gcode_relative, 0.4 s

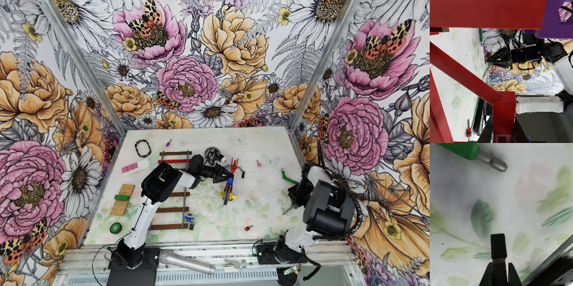R 189 -413 50, -20 5 -98, -88 -44 16, 15. L 323 -116 102, -27 -96 0, 0 0 100, 16. Camera -98 -26 885, 63 -1 -77, -3 -100 0

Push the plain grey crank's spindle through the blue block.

T1 G91 G1 X22.4 Y9.0 Z1.5 A-0.2 B-1.1 C-23.5 S0.0
T2 G91 G1 X0.0 Y0.0 Z0.0 A0.0 B0.0 C0.0 S0.0
